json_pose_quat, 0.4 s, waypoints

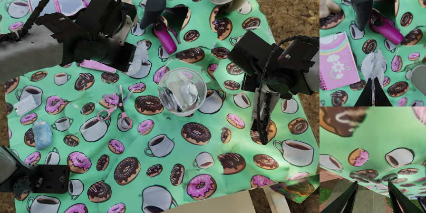R 242 -179 32, 30 -9 -95, 23 97 -2, 63. L 305 158 57, 28 -23 -93, -42 -90 10, 5. Camera -7 -2 694, 27 11 -96, 3 -99 -11
{"right": {"position": [0.242, -0.179, 0.032], "rotation": [0.159, 0.111, 0.981, -0.029], "gripper": 0.063}, "left": {"position": [0.305, 0.158, 0.057], "rotation": [0.084, 0.962, -0.203, 0.163], "gripper": 0.005}}

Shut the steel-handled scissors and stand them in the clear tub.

{"right": {"position": [0.243, -0.179, 0.022], "rotation": [0.159, 0.111, 0.981, -0.028], "gripper": 0.064}, "left": {"position": [0.306, 0.155, 0.044], "rotation": [0.091, 0.960, -0.206, 0.165], "gripper": 0.046}}
